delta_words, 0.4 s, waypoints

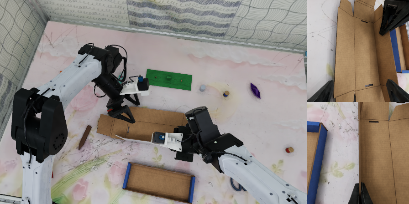R 55 723 123, -58 80 12, 13 -5 99, 3. L -61 704 235, 58 68 -45, -13 -46 -88, 87. Camera 767, 1 94 35, 100 -1 0

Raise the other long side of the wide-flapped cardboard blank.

R left 2 down 3 near 9 tipnear 4 cw 1 close 3 L up 1 away 2 tipaway 0 open 1
